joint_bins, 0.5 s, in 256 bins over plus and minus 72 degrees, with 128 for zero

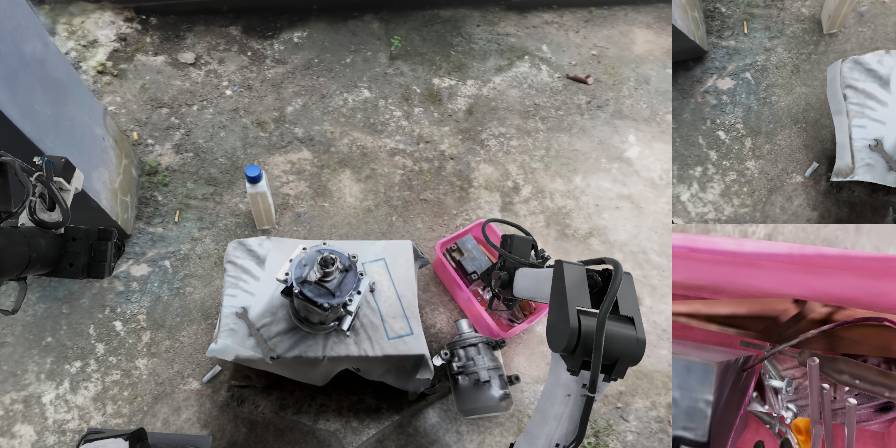R joints -8 131 63 1 15 42, 425 -407 133, 34 -29 -89, -77 -63 -9, 5. L joints 12 77 99 -84 6 12, 274 355 549, 49 1 -87, -1 -100 -2, 92. Camera 37 -3 1085, 49 1 -87, 6 -100 2

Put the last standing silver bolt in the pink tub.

128 140 130 138 128 128 0 128 128 128 128 128 128 255
